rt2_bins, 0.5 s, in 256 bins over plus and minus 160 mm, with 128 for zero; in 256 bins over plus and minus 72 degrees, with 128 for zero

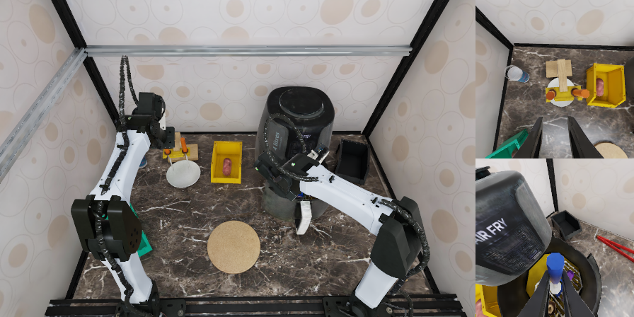R 355 -182 238, 64 -60 -47, -73 -67 -15, 17. L 466 290 252, 57 4 -82, 4 -100 -3, 37. Camera -121 58 884, 63 -2 -78, -2 -100 1

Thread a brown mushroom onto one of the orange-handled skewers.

0 128 128 128 128 128 128 254 141 129 116 129 129 127 153
